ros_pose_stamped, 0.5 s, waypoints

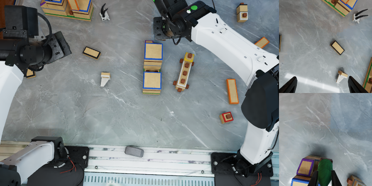R 421 -30 138, 49 10 -86, 16 -99 -3, 19. L 298 307 181, 50 0 -86, 37 -90 22, 81. Camera -30 42 792, 32 0 -95, 4 -100 1
right_pose: {position: {x: 0.4209, y: -0.0299, z: 0.1381}, orientation: {x: -0.963, y: -0.073, z: -0.257, w: 0.035}}
right_gripper: {position: 0.0192}
left_pose: {position: {x: 0.2981, y: 0.3075, z: 0.1805}, orientation: {x: 0.942, y: 0.211, z: 0.255, w: 0.059}}
left_gripper: {position: 0.0809}

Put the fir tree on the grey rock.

right_pose: {position: {x: 0.4157, y: -0.0306, z: 0.1331}, orientation: {x: -0.963, y: -0.079, z: -0.256, w: 0.031}}
right_gripper: {position: 0.0000}
left_pose: {position: {x: 0.2981, y: 0.3075, z: 0.1808}, orientation: {x: 0.942, y: 0.211, z: 0.254, w: 0.059}}
left_gripper: {position: 0.0812}
